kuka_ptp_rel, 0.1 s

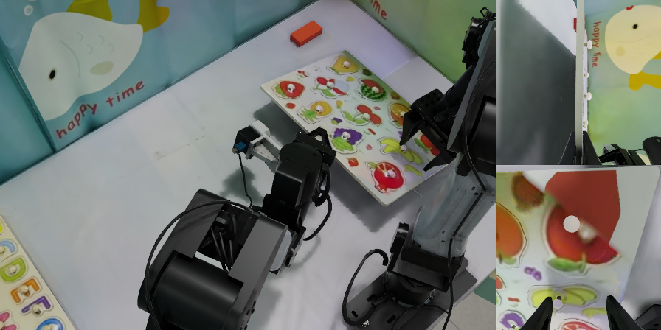R joints -61 90 52 -62 -14 28, 140 -393 49, 14 26 -95, -99 2 -14, 53. L joints -65 129 63 50 -4 -83, 257 -285 59, 48 -84 -27, 1 -31 95, 7. Camera -74 129 827, 40 -32 -86, -63 -78 0

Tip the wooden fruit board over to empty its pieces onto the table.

R: PTP_REL {A1 0.06, A2 -0.13, A3 -0.08, A4 0.12, A5 0.12, A6 0.15}
R: GRIP(41.3)
L: PTP_REL {A1 0.11, A2 -0.05, A3 -0.08, A4 0.04, A5 0.11, A6 0.03}
L: GRIP(5.1)
